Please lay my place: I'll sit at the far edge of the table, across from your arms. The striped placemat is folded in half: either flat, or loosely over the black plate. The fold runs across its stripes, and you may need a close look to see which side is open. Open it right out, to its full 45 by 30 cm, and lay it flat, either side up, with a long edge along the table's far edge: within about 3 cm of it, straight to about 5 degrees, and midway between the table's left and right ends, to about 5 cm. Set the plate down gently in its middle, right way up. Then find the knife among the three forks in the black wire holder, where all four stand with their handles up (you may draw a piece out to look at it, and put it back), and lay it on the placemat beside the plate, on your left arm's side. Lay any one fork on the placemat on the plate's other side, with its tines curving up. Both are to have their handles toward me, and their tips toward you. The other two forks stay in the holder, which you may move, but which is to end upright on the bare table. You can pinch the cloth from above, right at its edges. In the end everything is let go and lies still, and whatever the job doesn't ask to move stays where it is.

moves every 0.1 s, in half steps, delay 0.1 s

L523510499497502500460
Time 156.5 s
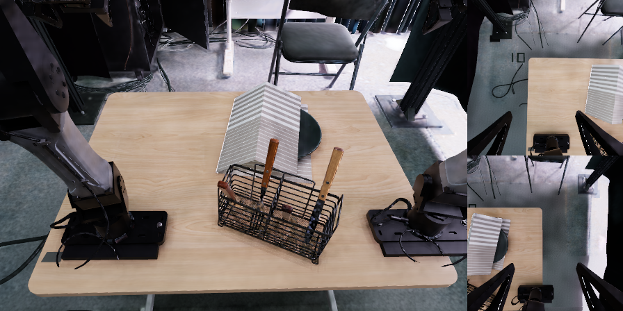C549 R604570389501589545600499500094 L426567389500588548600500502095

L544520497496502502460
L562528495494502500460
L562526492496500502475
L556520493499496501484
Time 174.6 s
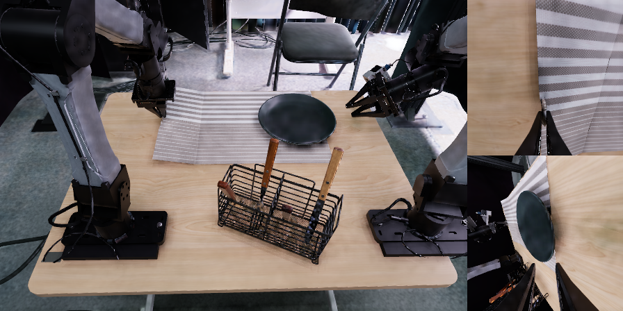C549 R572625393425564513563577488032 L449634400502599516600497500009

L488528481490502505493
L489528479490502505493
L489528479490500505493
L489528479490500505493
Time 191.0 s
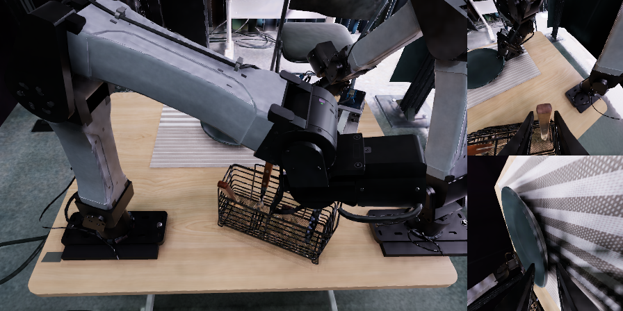C549 R525637398422563497563578497033 L539598325542564564586495449032

R502500507506502500500 L500496500501500499494
R500498508 L500496500501500499494
R502498507 L500496500501500499494
R500498506 L500498500500500500494
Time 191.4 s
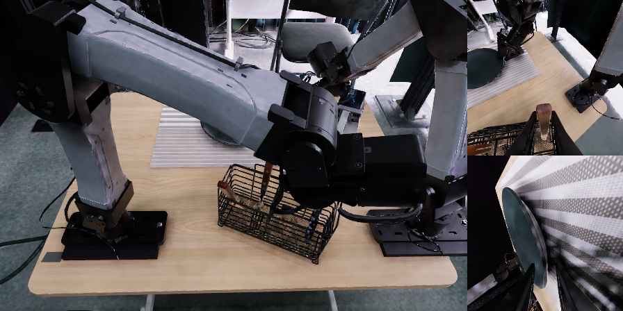C549 R525638399422562498562578498033 L539598325543564564586494449022

L500498503500500500494
L500498503500500500494
L500498500500500500494
L500498500500500500494
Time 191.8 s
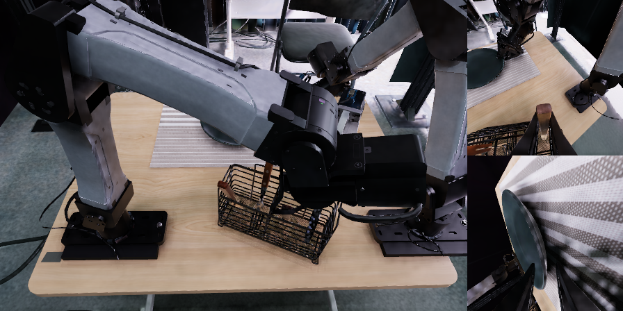C549 R525638399422563499563578498033 L539598325543564564586494449016

L500498500500500500495
R500496500 L500498500500500500495
R525472499 L485472510503502511507
R550448500 L472448521506504525500
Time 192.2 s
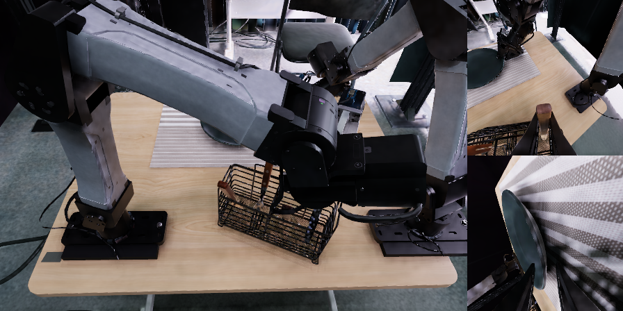C549 R525638399422563499563578498033 L539597325542564564586495449016

R563438491510490498500 L477420525506504522500
R562442481517480499500 L484410526503502517500
R540460475516476501500 L485436519500502514500
R527472468518470501500 L488442519500502514500
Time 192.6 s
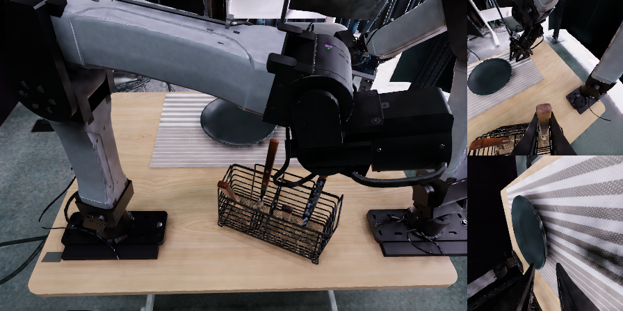C549 R533630400423564503564577502033 L538586327540564566585500448016

R523476467524466501500 L491442519500502514500
R518478473523470502500 L495448514498502511500
R518478473526468505500 L495442514496502510500
R519482468527468503500 L493440516496504513500
